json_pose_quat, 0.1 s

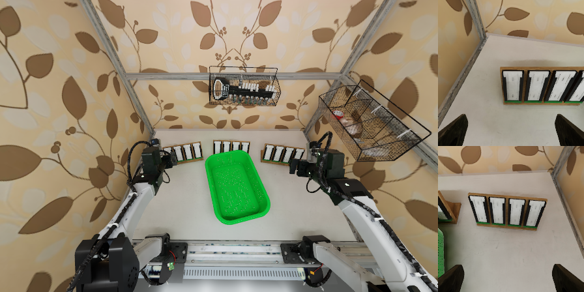R 318 -305 228, 78 -7 -63, -8 -100 0, 94. L 381 351 190, 83 19 -52, 22 -98 0, 94. Camera -47 61 792, 63 1 -77, 1 -100 -1
{"right": {"position": [0.318, -0.305, 0.228], "rotation": [0.020, 0.901, -0.035, 0.431], "gripper": 0.094}, "left": {"position": [0.381, 0.351, 0.190], "rotation": [0.056, -0.867, -0.095, -0.487], "gripper": 0.094}}

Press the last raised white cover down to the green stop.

{"done": true}
